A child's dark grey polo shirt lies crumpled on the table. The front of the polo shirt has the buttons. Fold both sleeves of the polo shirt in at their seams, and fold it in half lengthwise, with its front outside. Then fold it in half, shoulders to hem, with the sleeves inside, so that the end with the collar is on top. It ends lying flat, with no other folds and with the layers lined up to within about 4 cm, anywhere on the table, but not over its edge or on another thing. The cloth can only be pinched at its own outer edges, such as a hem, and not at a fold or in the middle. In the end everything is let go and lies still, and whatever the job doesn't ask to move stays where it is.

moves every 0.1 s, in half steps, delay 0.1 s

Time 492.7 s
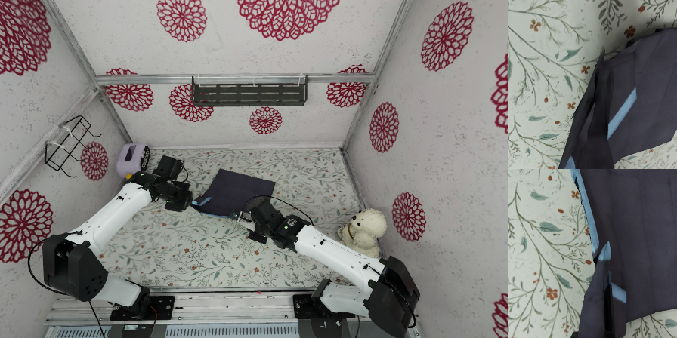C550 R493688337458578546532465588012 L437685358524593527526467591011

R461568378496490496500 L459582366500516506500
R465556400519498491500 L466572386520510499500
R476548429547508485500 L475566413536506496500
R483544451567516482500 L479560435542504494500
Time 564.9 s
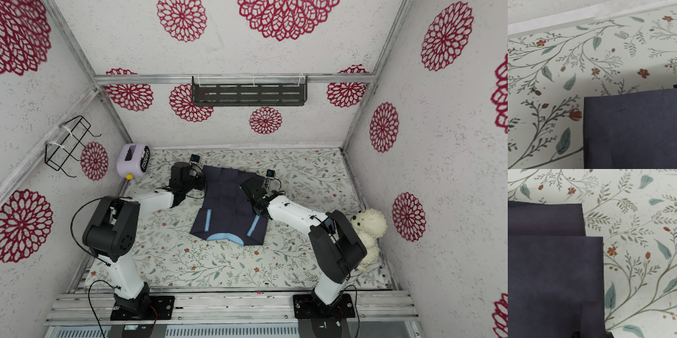C550 R513693377521568570596497473012 L440696407522551583596503473011

R489518443484502507490 L499506484500500500490
R491536441475502509490 L497512478492500502490
R493552440470502508490 L497516474486500503490
R495564440463502510490 L498526464478500505490
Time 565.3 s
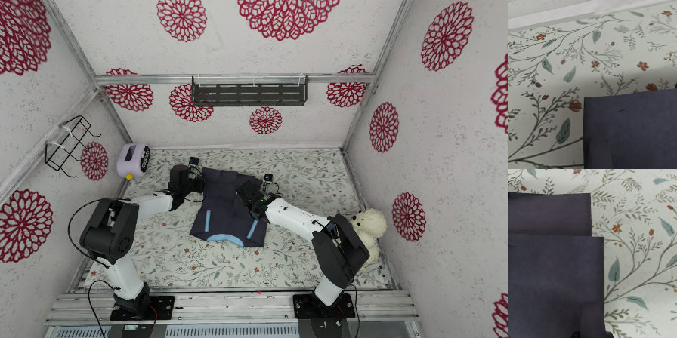C550 R510693370519572567597499474012 L439696405522551583596503473011

R493572440459502510490 L496540456470500508490
R493578442455502510490 L499550450461500510490
R491586443451500509490 L499556448455498512490
R491588447447500509490 L500554454451498513490
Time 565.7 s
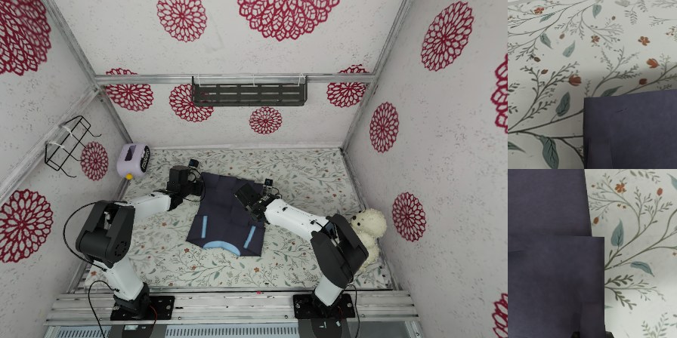C550 R508699365515581557596501473012 L437700399520561576596503472011

R489582453445500511490 L504546462449500515490
R488572461447500511490 L508548466443498515490
R490564469451502511490 L508564464433498518490
R491558473455502512490 L506582458423498520490
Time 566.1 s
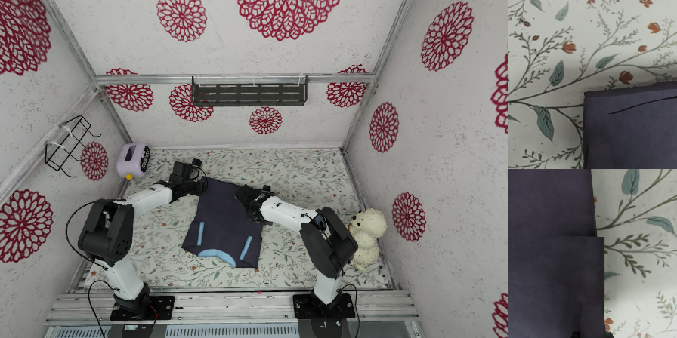C550 R506708361511590541597500474012 L438701397517573566596503472011

R491556475459500510490 L503588452417498524490
R493548476466500508490 L499580448421498522490
R495542478470500504490 L497572444427496520490
R497532478476498503490 L495556442443496515490
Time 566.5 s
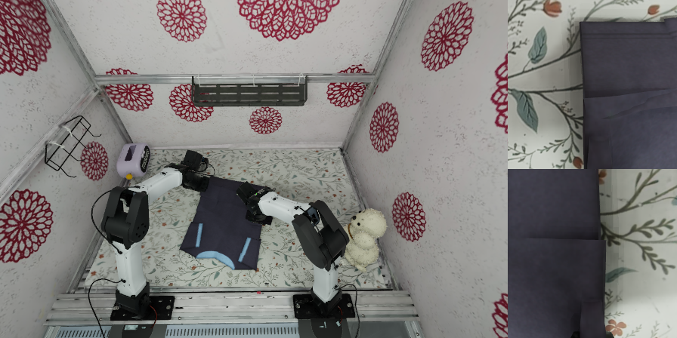C550 R505715360507596528596501473012 L440708398510591540595503470011

R499524480480498501490 L495544446459498512490
R503520480482498501490 L495536452470498508490
R505518482484500501490 L498530464478498507490
R505520482484500499490 L501528474482498505490
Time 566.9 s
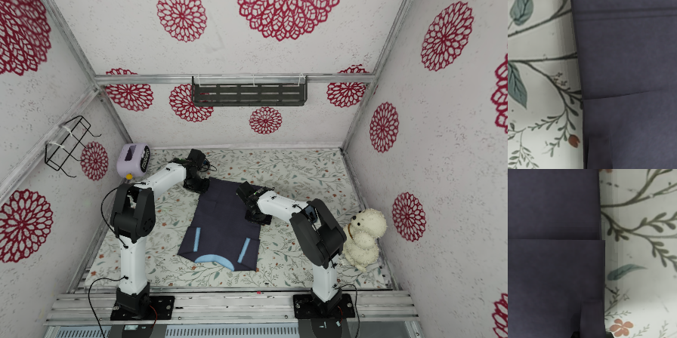C550 R504716360506597525596501473012 L439711394506596527596503471011

R505520482486500499490 L503526478484498503490
R505516484488500499490 L503524482488498503490
R505510486492500500490 L501518484490498501490
R504504492 L500508492
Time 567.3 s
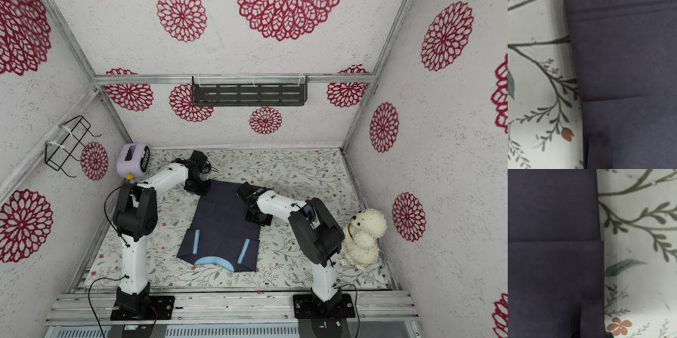C550 R504718359505598520596500473012 L439714392504598521596502471011

R502504496
R502502498
hold
hold
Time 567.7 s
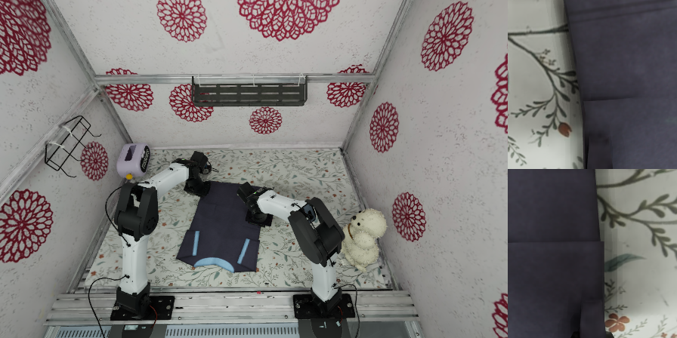C550 R504718358505598518596500473012 L439715391503598519596502472011

hold
R502500498 L502500504502502500490
R500498496500502500490 L504500506502504500490
R499496490500508500490 L511502515502508500490
R497492482500512500490 L519504523502514500490
R495488474500520500490 L526504529502520500490
R492486468500524500490 L532506530502524500490
R488490463502526500490 L536504530502528500490
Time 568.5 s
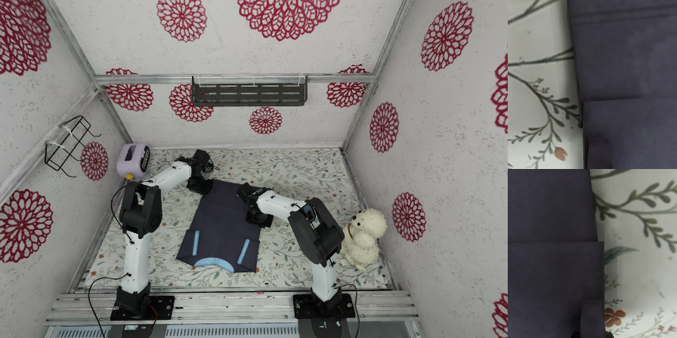C550 R504718356507598517595499468012 L442715395504598520594503467011

R486492465504528500490 L541504528500530498490
R488498469504528498490 L541508522500528498490
R487502473504526498490 L539510518500526498490
R489506479504522500490 L530510508498522498490
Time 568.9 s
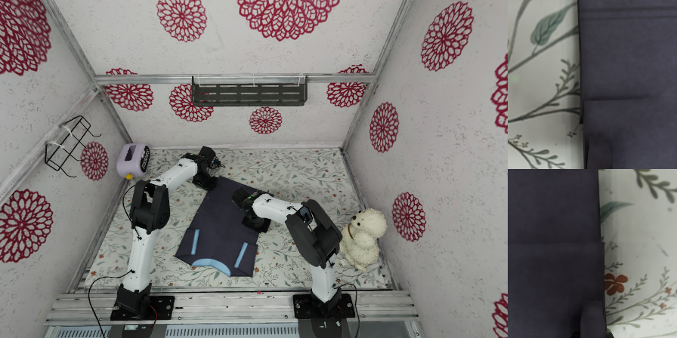C550 R502719352509598516591498458012 L447716400506598521590504457011

R491508481504518500490 L524508505498518498490
R495508488502512500527 L516504501498512498527
R495508488502508500527 L512502501500508496527
R493494486500504500521 L508488496500506496521
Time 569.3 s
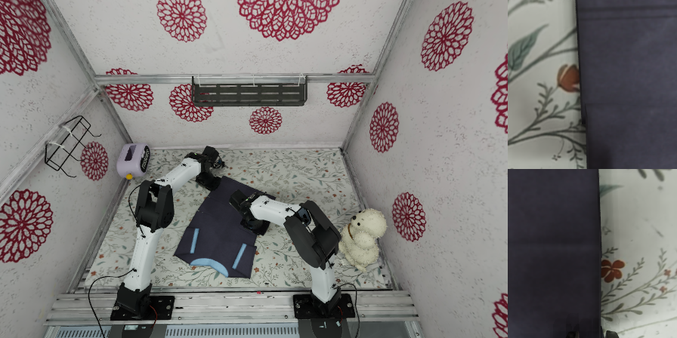C550 R501719350510598516587499451027 L450718402507598520587504451026

R493480486 L504474494500506496500
R493440482 L499436486500506498500
R491402481 L495396482502506496500
R520376503504500502505 L475380453508504494500
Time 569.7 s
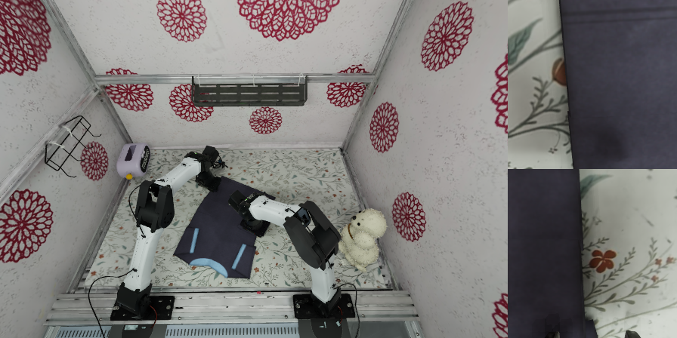C550 R501718349512598515586497450037 L450717401507598518587503450037

R555366521506502502505 L456376424513504491500
R606388540 L434420388517506489500
R641412556502500496500 L422468388523504485500
R655438564502496496500 L431516414525504485500
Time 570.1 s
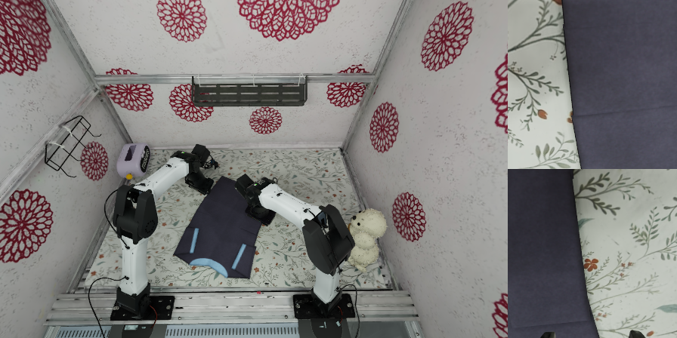C550 R510699355510598517585500447041 L443703385508598519586502449037

R649452566504490496500 L453536449527504485500
R640468572506486498500 L486516497527506487500
R636480577508484498500 L503494518525506489500
R618494576510482499500 L510476531523506489500
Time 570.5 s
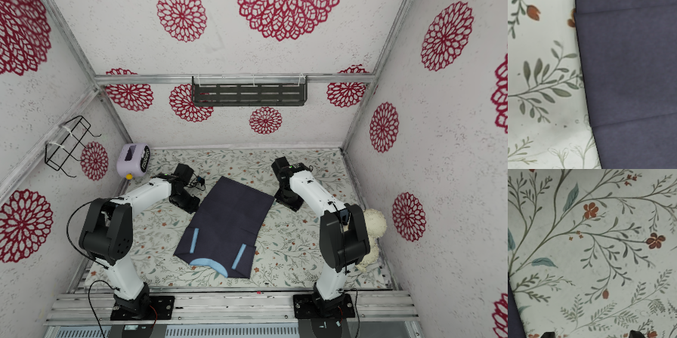C550 R534696364513598515583497444041 L433711371510597520586501450037

R600506576510482499500 L507476522519504491500
R553508555510484499500 L503478510512504493500
R516500539510486501500 L502480506510504495500
R490488528510488503500 L500484504508502496500
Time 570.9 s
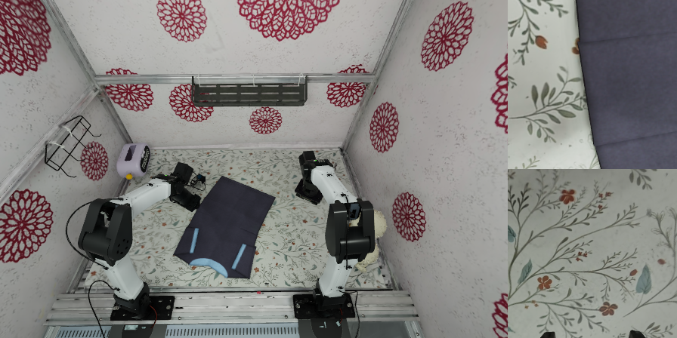C550 R554697373514598515583496445041 L434710374513596526586502449037

R489488521510492503500 L500492502
R489488517508494502500
R491488518508496502500
R493488514508498500500
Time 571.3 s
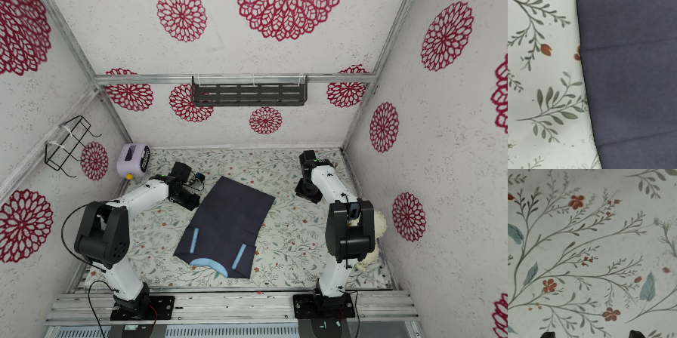C550 R554697374513598517586498448041 L434707375515594530585503448037

R493492512506498500500
R496496504
R498496502
hold
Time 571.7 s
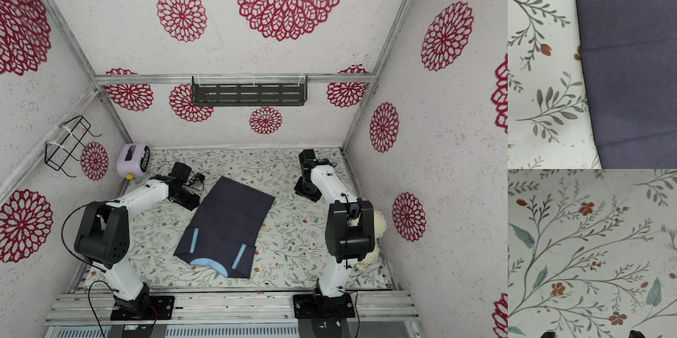C550 R553697376512597520586499450041 L434708375515594530585503448037

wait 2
L495502476506490496500
L493504454512480495500
L488502421523464489500
L488492417537452486500
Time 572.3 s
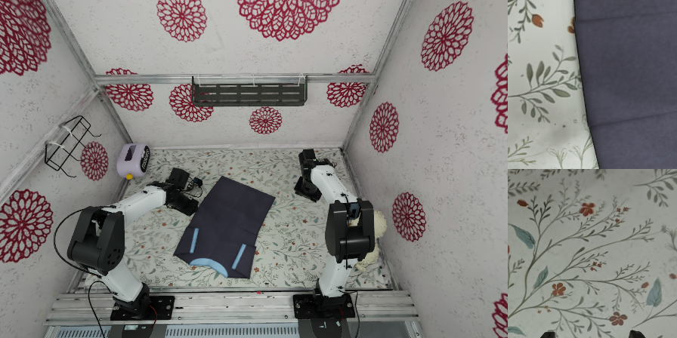C550 R553696376512597520586499450041 L432710368515594531588502452037

L496488454533460488500
L500482500525472491500
L504482536516482495500
L498492528510488501500
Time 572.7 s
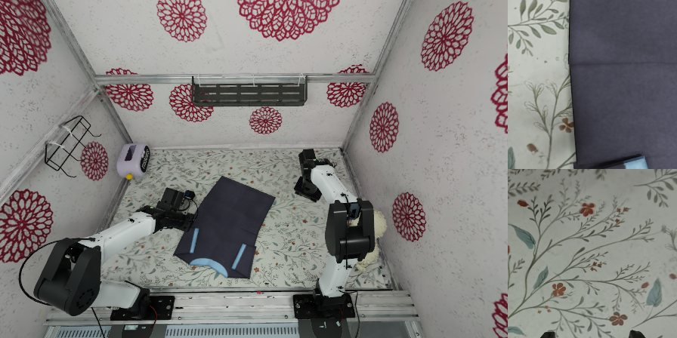C550 R553696376512597520586500450041 L432709356515589543593501464037

L497496518506492502500
L497498516504494502500
L499500512
L502500508
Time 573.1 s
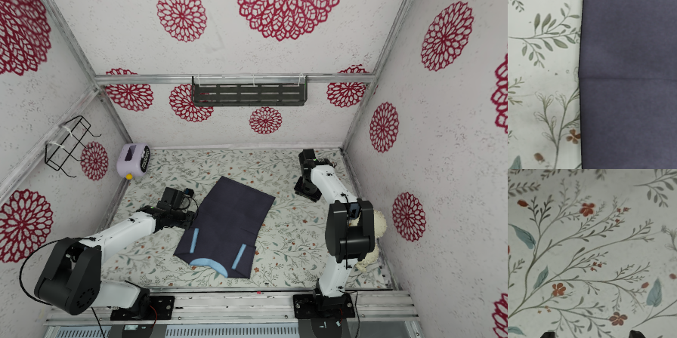C550 R553696376512597520586500450041 L432708358514587547595502468037

L502496506
L502494506
L502494504
L502496502
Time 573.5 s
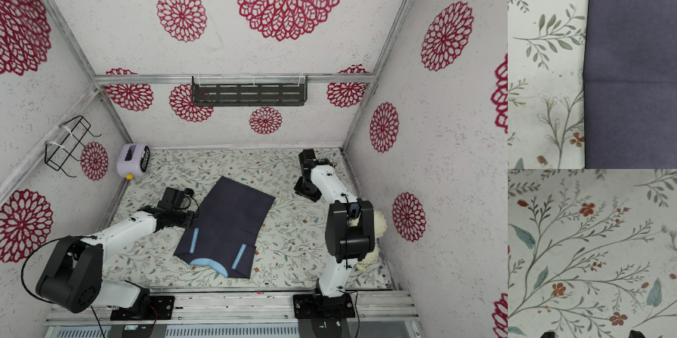C550 R553696376512597520586500450041 L431709359513587547595503469037

hold
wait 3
L504514506
L507534512
L505536510
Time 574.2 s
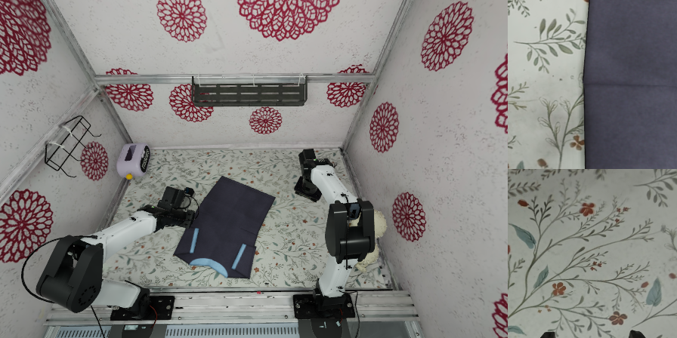C550 R553696376512597520586500450041 L432709360513587548595503469037

L505540512
L503538510
L502540504
L500544498
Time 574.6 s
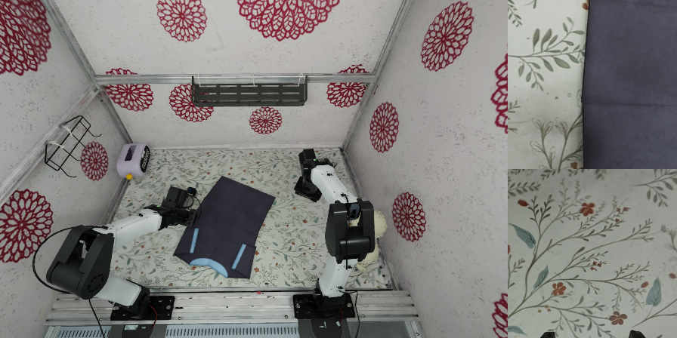C550 R553696376512597520586500450041 L433714364513586548595503469037

L500540498
L500540500
L498540498
L498540498
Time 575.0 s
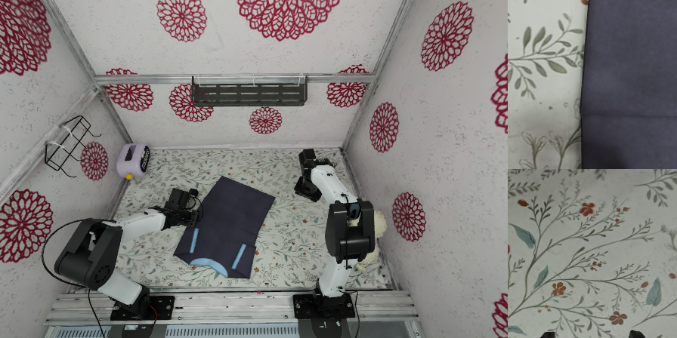C550 R553696376512597520586500450041 L433718365513586549595503469037

L498536494
L498536492
L497538490
L495536488494500504500
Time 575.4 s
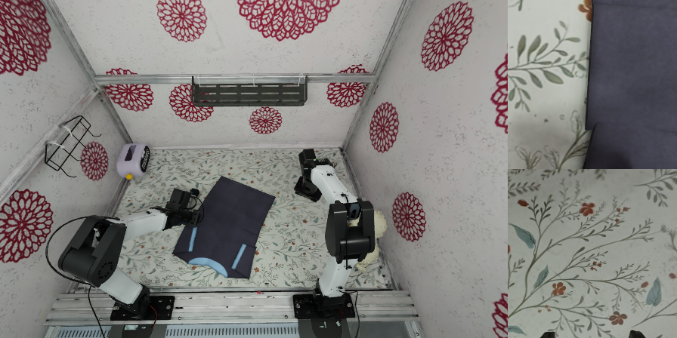C550 R553696376512597520586500450041 L434719367514585550595502469037

L493534486494498504500
L493532486494498504483
L491530483494498504483
L489532481492498504489
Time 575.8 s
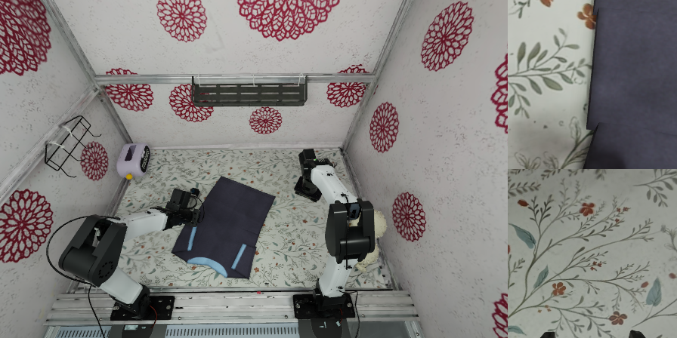C550 R553696376512597520586500450041 L434719368514585552595503469026

L491532475490500503500
L493532476488500503500
L495532474488500501500
L493532476488500501479
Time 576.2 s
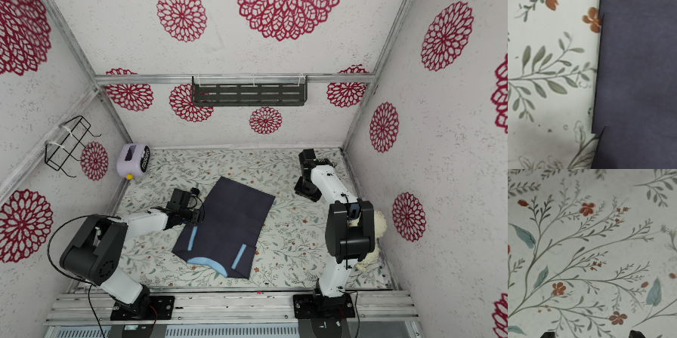C550 R553696376512597520586500450041 L434719368514584552595503470021

L493530476490500501479
L493532474488500501489
L495532474488502501489
L495532474488502503489
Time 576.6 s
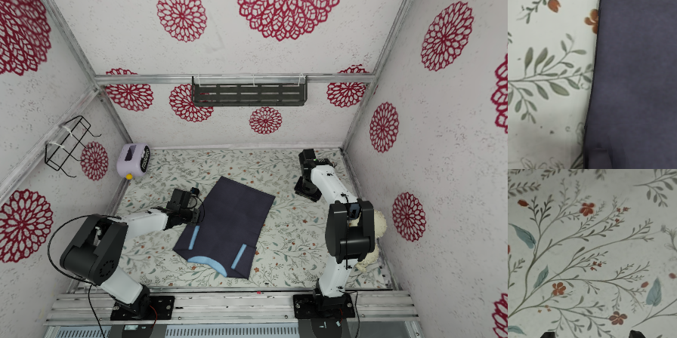C550 R553696376512597520586500450041 L434719369513584553595504470011

L496532472488502503490
L496530472488502503490
L493530474488500501490
L493530474488500501490
L500500500500500500490
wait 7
L498478498496500504508
L498456498494500508500
L504406494495502520500
L509362490500502530500
L525336477508502540500
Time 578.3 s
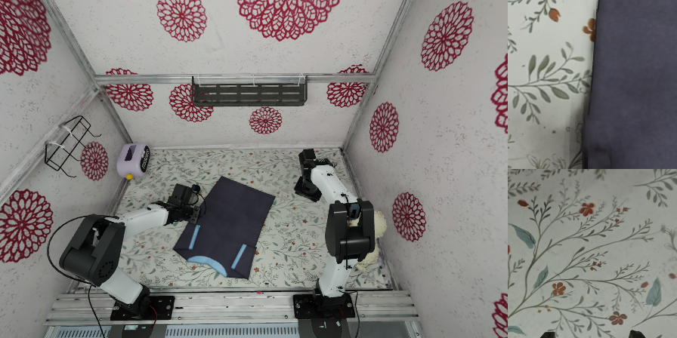C550 R553696376512597520586500450041 L436712369510586550595507469011

L532336466511500547500
L539360448509496553500
L541376440507492554500
L551394439509490555500
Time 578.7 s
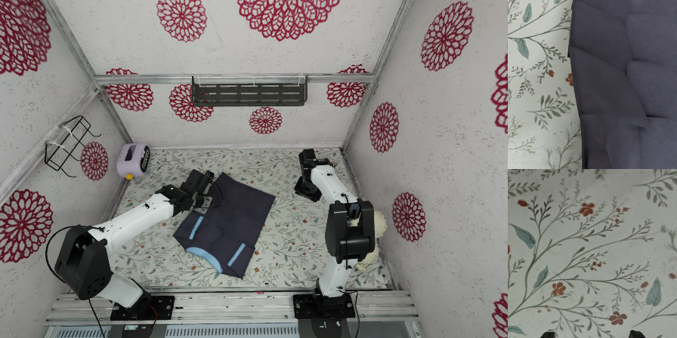C550 R553696376512597520586500450041 L447689368502582557590523464011

L559412439509488557500
L570446436509488553500
L576464436509488547500
L573500438510488541500
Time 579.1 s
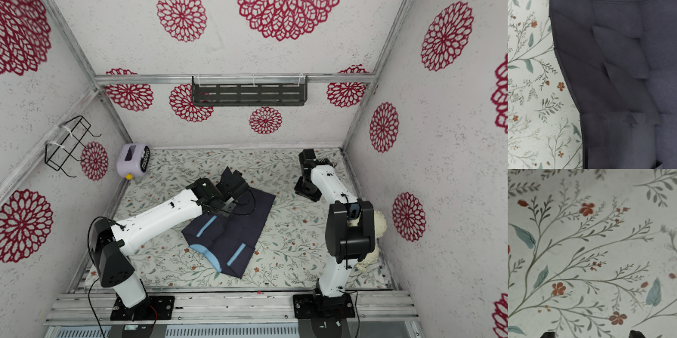C550 R553696376512597520586500450041 L470673358486577562581544462011

L573524444512488535500
L567558450512488531500
L567576456513490525500
L558592463515492523500
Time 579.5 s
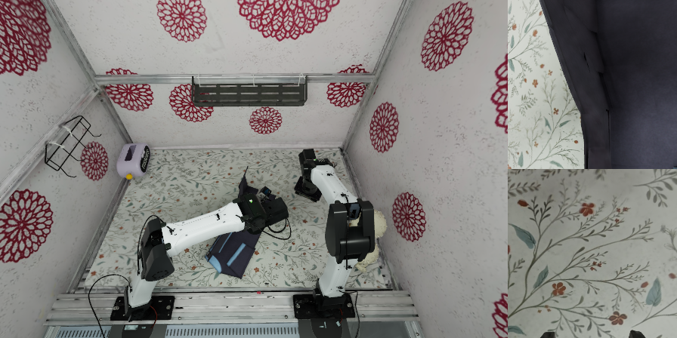C550 R553696376512597520586500450041 L490681348476574564575556463011

L558600469517494523500
L543604478519496525500
L533606486521496527500
L510574495519496523500
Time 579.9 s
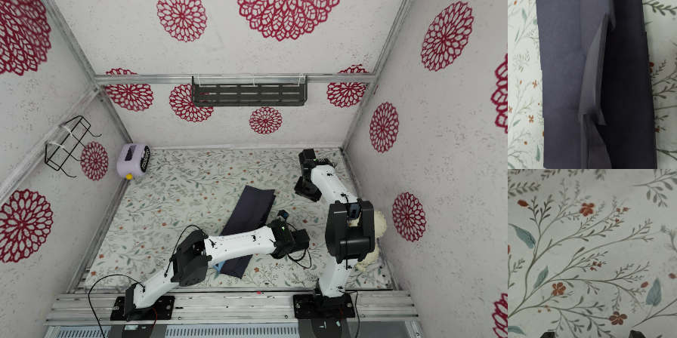C550 R553696376512597520586500450041 L502700341470570566569563465011

L500538502517498517500
L490496503515498511526
L490478503512498505526
R483502481500486502500 L499458486519498491515
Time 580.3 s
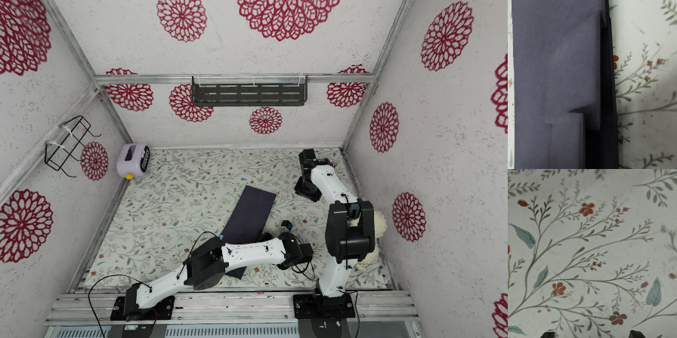C550 R553696376512597520586500450041 L505712339465564569565569469022

R466502464502472504500 L506440468525498479500
R432508424503440510500 L482412467519498479500
R403514397503416516500 L464382468511496479500
R382518381507396520500 L408378491493494484505
